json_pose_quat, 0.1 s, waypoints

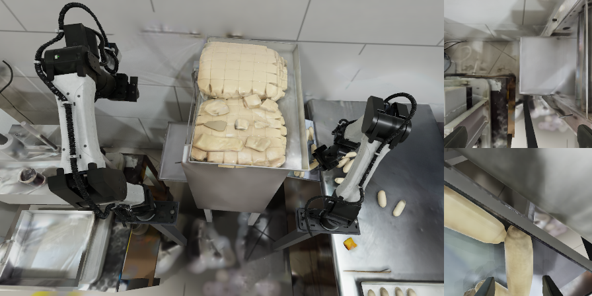R 278 -353 42, 1 26 -96, -81 -56 -16, 40. L 273 363 487, 45 2 -89, 1 -100 -2, 94. Camera -183 43 1047, 46 2 -89, 5 -100 0
{"right": {"position": [0.278, -0.353, 0.042], "rotation": [0.120, -0.881, 0.455, 0.056], "gripper": 0.040}, "left": {"position": [0.273, 0.363, 0.487], "rotation": [0.009, -0.973, -0.005, -0.232], "gripper": 0.094}}

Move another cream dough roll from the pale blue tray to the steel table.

{"right": {"position": [0.281, -0.349, 0.024], "rotation": [0.120, -0.879, 0.459, 0.050]}}
